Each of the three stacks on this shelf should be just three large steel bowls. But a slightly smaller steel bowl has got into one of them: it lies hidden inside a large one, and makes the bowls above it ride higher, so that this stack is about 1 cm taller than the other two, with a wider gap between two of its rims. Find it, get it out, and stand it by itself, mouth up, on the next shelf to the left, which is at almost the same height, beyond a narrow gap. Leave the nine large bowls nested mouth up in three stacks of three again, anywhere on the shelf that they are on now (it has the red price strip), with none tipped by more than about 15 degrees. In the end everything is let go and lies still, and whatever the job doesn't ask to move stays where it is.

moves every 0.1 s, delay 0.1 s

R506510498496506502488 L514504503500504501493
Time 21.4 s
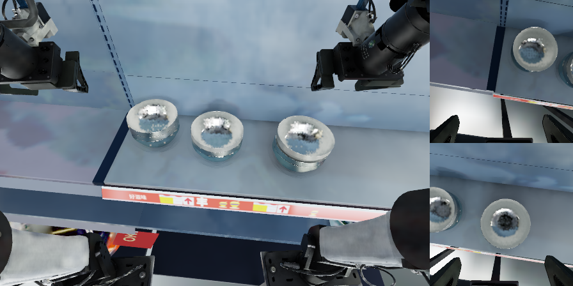C551 R563566343497590544600501505092 L427567335499589546600497508092

R513519497492512503488 L529508506499508502493
R513519497492513503495 L527506505500508502500
R515521496491516504488 L527503505501507503493
R517523495490518505488 L530504507502508504493
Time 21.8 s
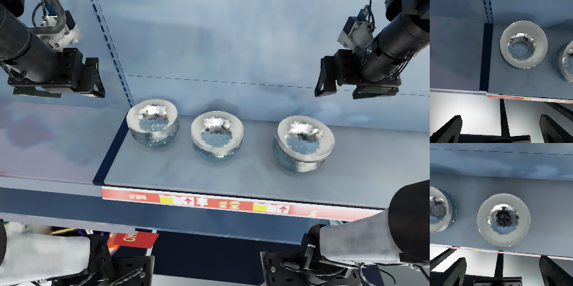C551 R566571342498592538600504497078 L436570337504590543600497499084

R515520495492516504494 L525502505502506503500
R516522495491517504488 L525503505502506503493
R517523495490518504488 L529504507502507504493
R515519496492516503495 L525504506502507503500
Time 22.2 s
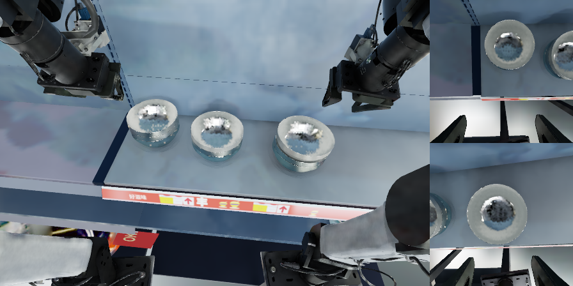C551 R571578341499596529598507481061 L446572338506590543599499488075

R516521496491517504488 L526506507501506503493
R517522495490518504488 L529508509500508504493
R515519496492515503494 L525507508500507503500
R513521496491516503487 L526508509501507503492
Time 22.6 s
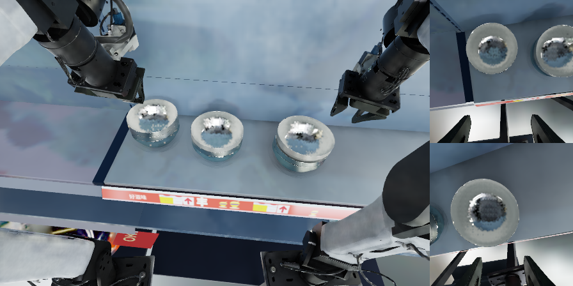C551 R576586340498598519593509465047 L457575340509591541597501477067

R512519496491517503488 L528507509501507503492
R511517497492516503494 L526507508501507503500
R508520498494512502500 L520506507501505503493
R506520499497507501500 L515502507502503502493
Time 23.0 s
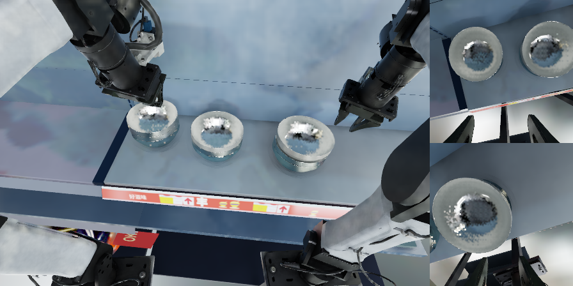C551 R579592339497599511587508451035 L466578342511591539595503468058

R506520501499505500500 L514501506502503502500
R505517501499504500500 L512501506502503502500
R504514500499503500500 L510499506502502502500
R504512500 L508498506502502501500
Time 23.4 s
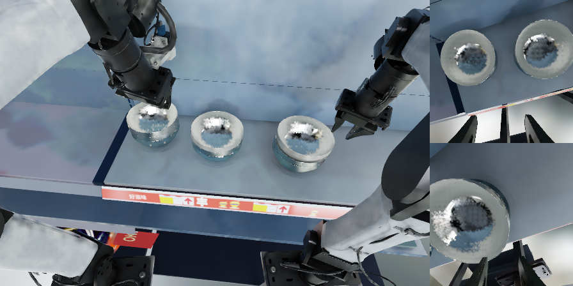C551 R580598339496600509585508448034 L471580342511592538593504464053

R504510501 L507497507503502501500
R504509501 L508495507504502501500
R504509501 L509494506504502501500
R504510501 L508495506503502501500
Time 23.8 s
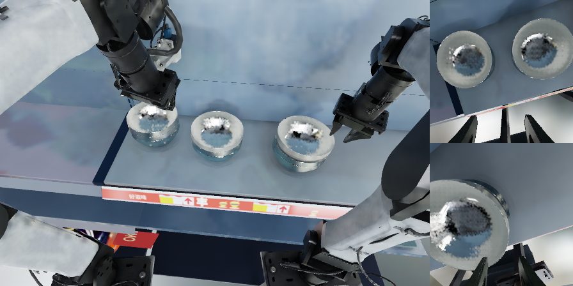C551 R580601339496600509585508448034 L473581343511592537592504462053

R504507501 L505494507503501500500
R504504501 L504493507504500500500
R503502501 L503491506504500500500
R503502501 L503491506504500500500
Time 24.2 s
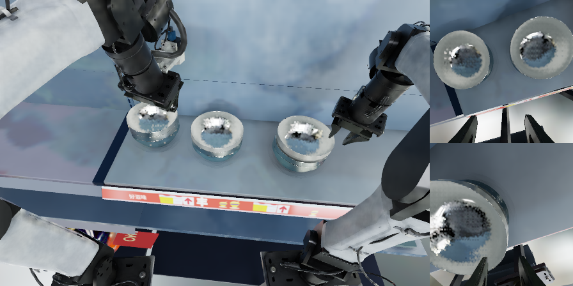C551 R580603339496600508585508447034 L474582343511593536592505461053

R503502501 L503491506504500500500
R503501500 L503490506504500500500
R502501500 L502491505504500499500
L501493504503500499500
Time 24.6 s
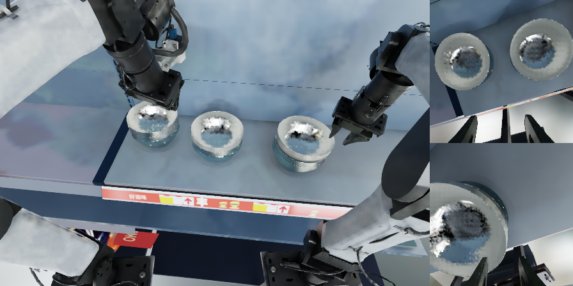C551 R581603339496600509584508447034 L474581343511592538592505461053

L500497502
L500497501
L500498500
hold
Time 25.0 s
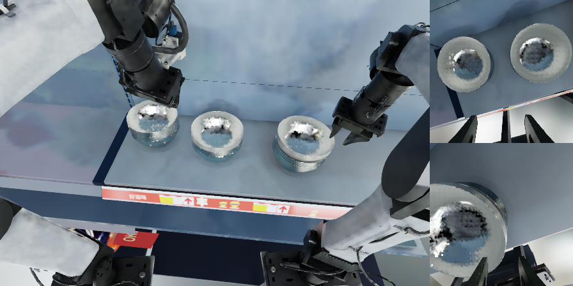C551 R581603339497600508584508446034 L474580344511591539592506461053

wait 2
R500507500499500499500
R500513499
R499515498498500498500
R498511498
R498509500
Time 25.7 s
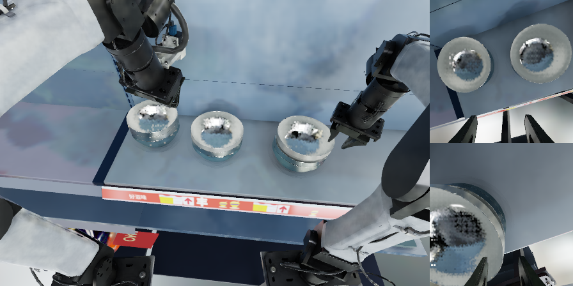C551 R582607339498600508584506446034 L474580344511591539592506461053

R498508501
R497508501
R497508501
R497508501
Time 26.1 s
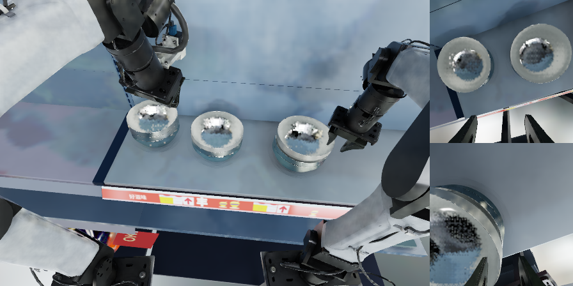C551 R582610339499600507583505445034 L474580344511591539592506461053

R497506501
R496503500
R497501501
R497500501500499500466
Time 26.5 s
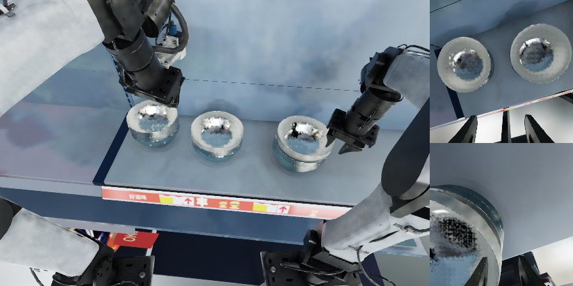C551 R582612338499600507583505445034 L474580344511591539592506461053

R497500501500499500466
R497499501500499499489
hold
hold
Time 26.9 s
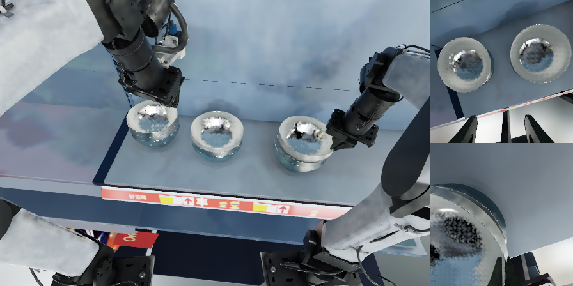C551 R582612339498600507583505445005 L474580344511591540592506461053

hold
hold
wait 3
R490500498
R481500495
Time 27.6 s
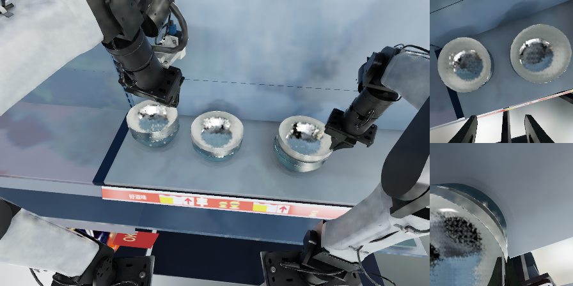C551 R581612339499600507584504445005 L474580344511591540592506461053

R472500493
R468500492
R471500493500500503496
R476500494500500504496
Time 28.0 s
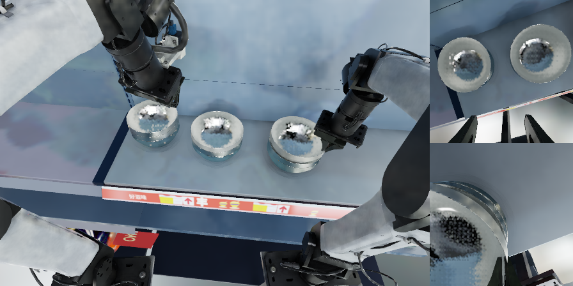C551 R574612337503600507584501446005 L474580344511591540592506461053

R485492501503500503496
R491485507505500502496
R494481507505500502496 L514504503500503501500
R495478507505499502496 L528508506500506501500
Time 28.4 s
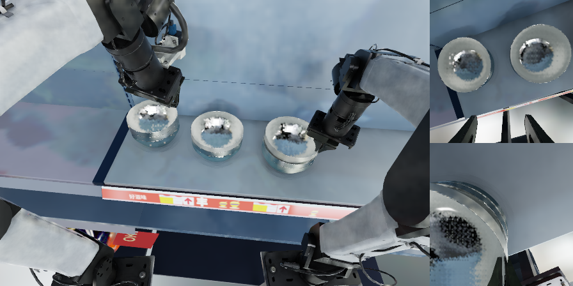C551 R571612337503600506583501445005 L475580344511591540592506461053

R496476508506499503496 L537512508499507502500
R496472509507499502496 L540517510498507503500
R496469509507499502496 L540518511498506503500
R496467510507499502496 L538516511499506503500
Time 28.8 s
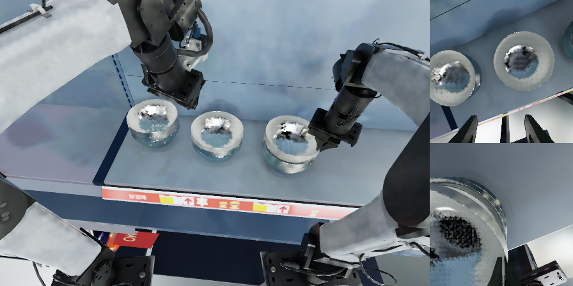C551 R571609336502600504583500445005 L487582346515591539588506452053

R498459508507499502496 L538515511499506503500
R500452505506499503496 L539516511499506504500
R502450505506499503496 L539517511500506504500
R516464506505499503496 L539518511500507504500
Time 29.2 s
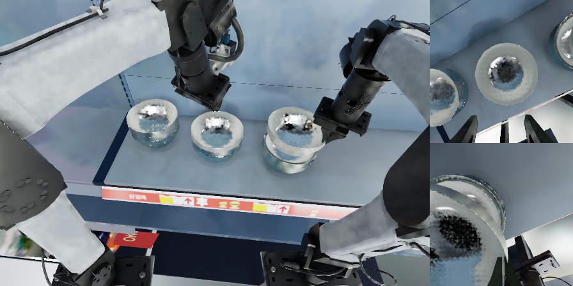C551 R570599335502600504584500445005 L500585348518591537583506445053

R530478505504499503496 L539518511499507504500
R539489502502498503496 L540517511499507504500
R540491502502496503496 L539519510499507504500
R540490504504495503496 L538520509499507504500
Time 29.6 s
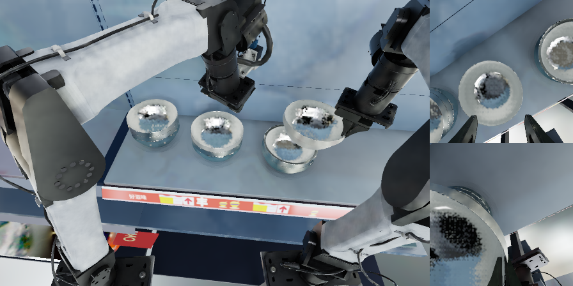C551 R581594335502600503582500442005 L514589352520591536579507439053

R541490506505495503496 L537520508499508505500
R527490506505494503496 L526517506499506505500
R527490506505494503496 L526519505499507505500
R532490506506495502496 L529519506499507505500
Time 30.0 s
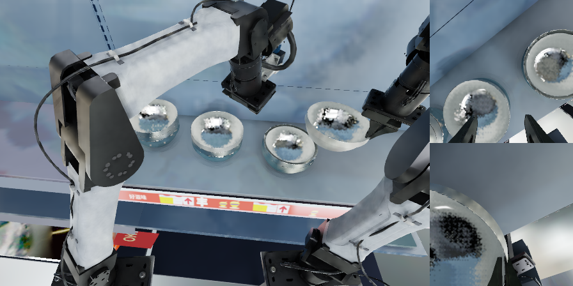C551 R594594334502600502582500442005 L525591354522591535575508434053

R541491505506496502496 L535522507499509505500
R529491505506496502497 L526523504498507506500
R529491506506495502496 L524528502498507506500
R533490506506496502497 L525530503499506505500
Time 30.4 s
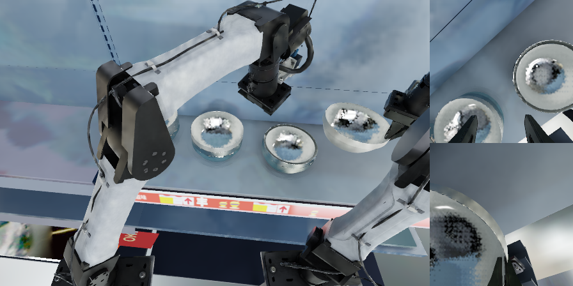C551 R605594333501600502582500443005 L535594356523591534570509429053

R538490505506497502497 L528534502499506505500
R530492505505497502497 L522533501499505505500
R515492505505496502497 L515533500499504505500
R505491506506496501496 L510530501499502504500
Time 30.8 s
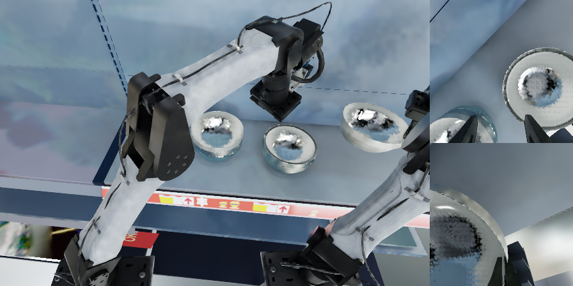C551 R616594333501600502582500443005 L542601357524592533567509426053

R502490506506497501496 L507531500499502504500
R501490505506498502497 L504537497498502506500
R501490505506499502497 L502539495496501507500
R502490506506499502496 L501534494497501507500
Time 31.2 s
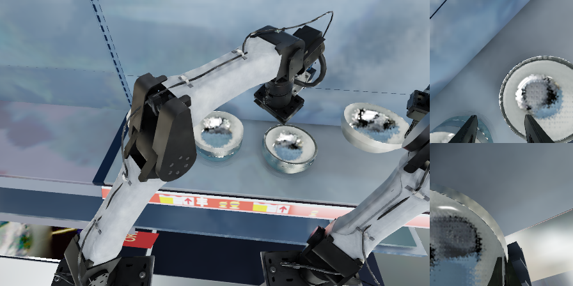C551 R616594334501600502584501445005 L545604358526590534566509426053

R501493505505499501496 L502531496497501506500
R500497503503499501496 L500534495497501506500
L500534496497500506500
L499533495497500507500
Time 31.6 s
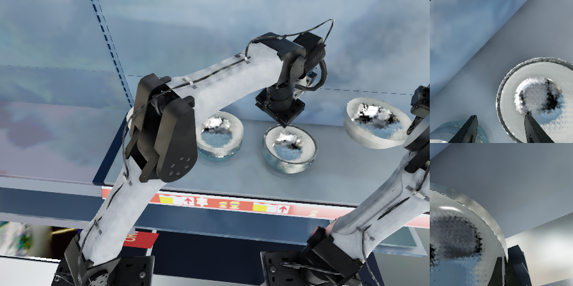C551 R617592335500600507584504446005 L547607358526590534566509425053

L499526495497500506500
L499526496497501506500
L498526496497500506500
L498526496497500506500
L498526496497500506500
L498526496497500506500
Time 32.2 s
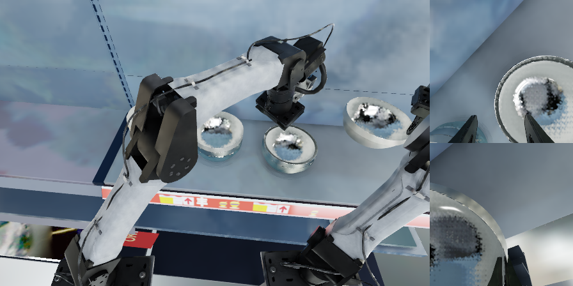C551 R617592335499600507584504446005 L547608358525591534566510425053

L498523497497500505500
L498515498498500503500
L499505500
hold
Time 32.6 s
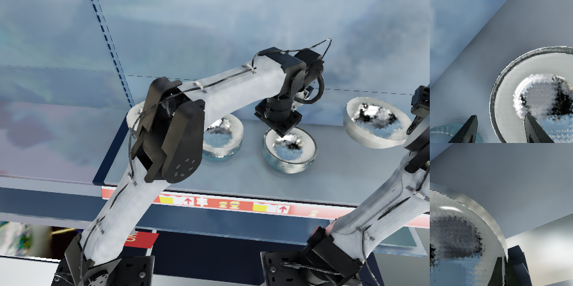C551 R617592335499600507584504446005 L546615357521593531565511425053

L500498501
L500498500
hold
hold
hold
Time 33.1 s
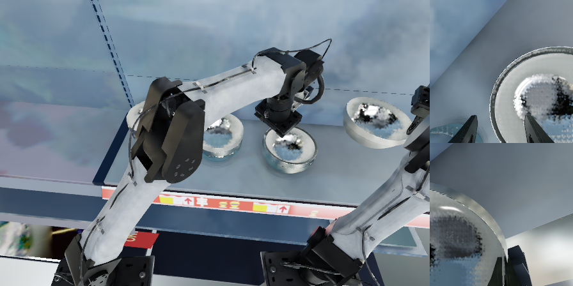C551 R617592335499600507584504446005 L546615357521593531565511425053

L500498500500500500471
L500498500500500500471
L500498500500500500486
L500498500
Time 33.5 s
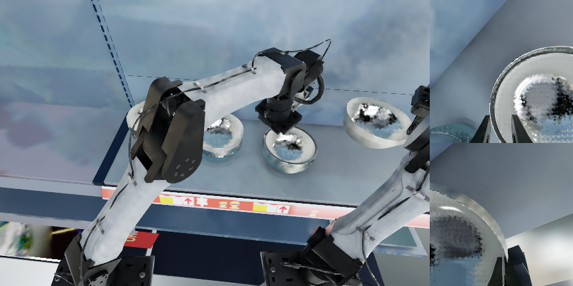C551 R617592335499600507584504446005 L546615357521593531565511425024

L500498500
L500498500
L502502502
L504505504
L505507504
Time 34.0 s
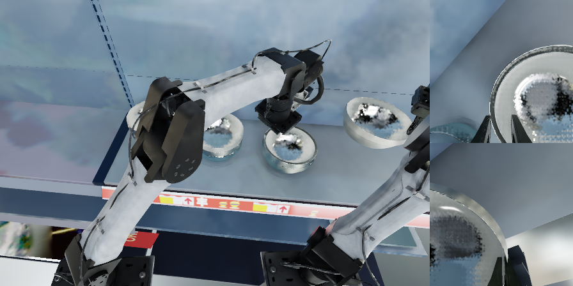C551 R617592335499600507584504446005 L546615357521593531565511425024

L505509504
L505509504
L504506503
L502509502
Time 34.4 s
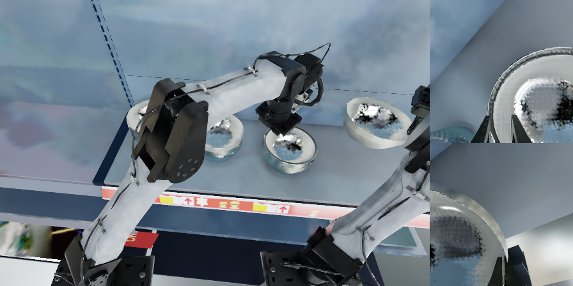C551 R617592335499600507584504446005 L547617358521593531565511425024

L500513500
L499513499
L498510499
L498508499
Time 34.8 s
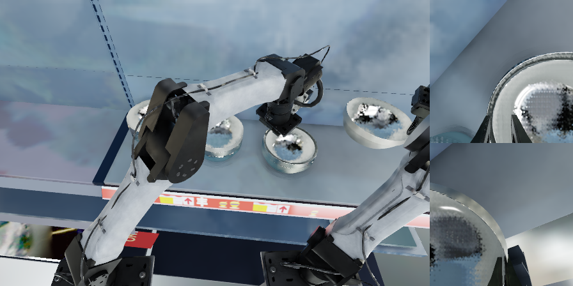C551 R617592335499600507584504446005 L548618358522592532565511425023

L498508499
L498508498
L498508498
L498508497
L498507496
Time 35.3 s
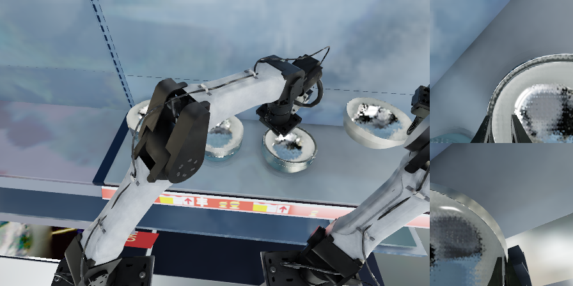C551 R617592335499600507584504446005 L548618359522592533565512425023

L498506496
L498506496
L500503498
L499503498
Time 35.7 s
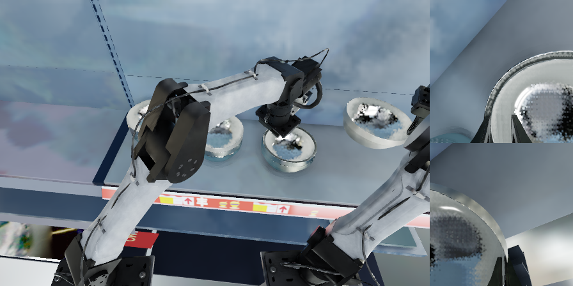C551 R617592335499600507584504446004 L548619359521592533565512425023

L499502498
L499502498
L500502498
L499502499
L500502499
L500502499
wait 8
L499501501500500500489
L498502502500500500489
L497503502499501500482
L497503503499501500487
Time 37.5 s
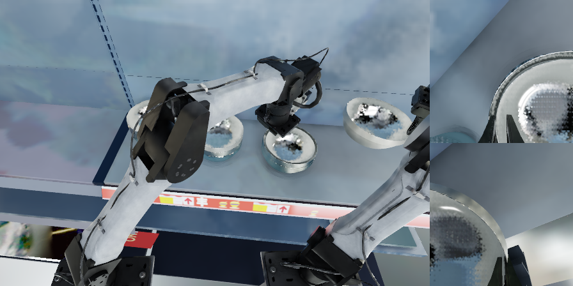C551 R617592335499600507584504446004 L547619359520592534566513426008

L500504500
L500504500
L500504500
L500504500
L500504500
L500504500
L500504500
L500504500
L500504500
L500504499
L501504499
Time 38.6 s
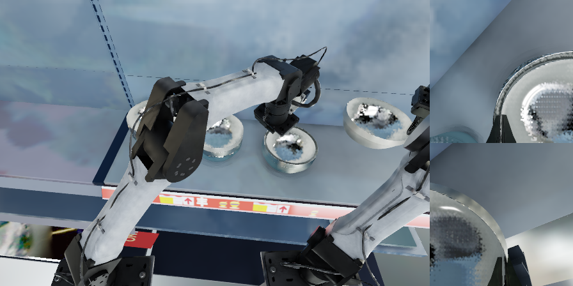C551 R617592335499600507584504446004 L546619359521592534566512426003

L500504500
L500504500
L504494503501501498498
L508484506502501496498
L509475508503501495498
L511466511505501493498
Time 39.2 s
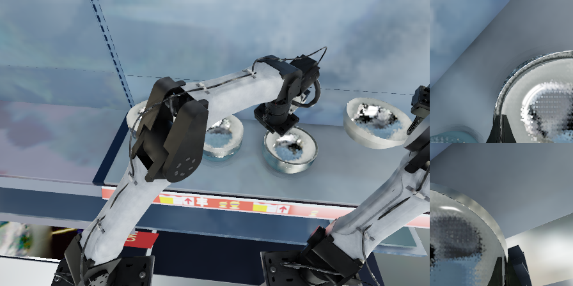C551 R617592335499600507584504446004 L546619359520592532566512426003

L510460511506501493499
L510454510506501493499
L509452509506501493499
L508453509507501493499
